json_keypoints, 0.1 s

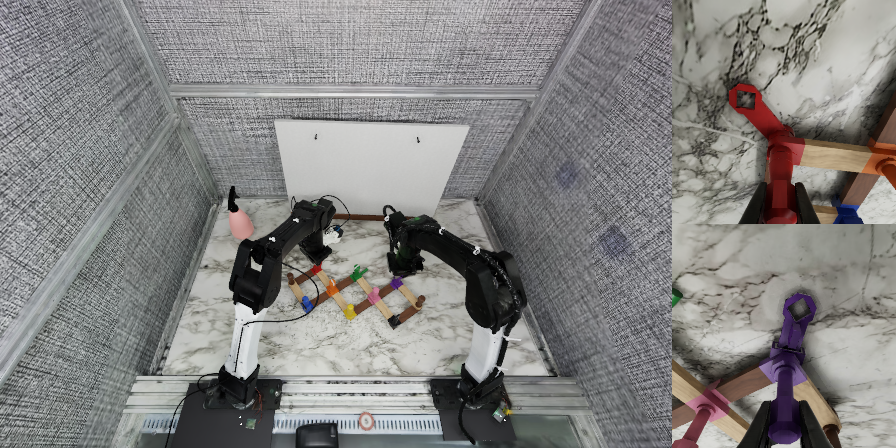R 327 -152 75, 0 0 -100, 4 -100 0, 19. L 382 126 74, -1 0 -100, -74 -67 1, 19. Camera -124 59 886, 64 0 -77, 0 -100 0
{"right": {"points": [327.3, -151.8, 195.3, 325.9, -132.4, 75.3, 327.6, -171.8, 75.4]}, "left": {"points": [383.3, 125.9, 193.7, 367.4, 113.0, 73.9, 396.3, 139.5, 73.6]}}

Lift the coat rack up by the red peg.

{"right": {"points": [327.3, -151.8, 195.3, 326.3, -142.1, 75.3, 327.2, -162.1, 75.3]}, "left": {"points": [384.0, 125.6, 193.7, 372.3, 113.7, 73.8, 396.5, 135.5, 73.7]}}
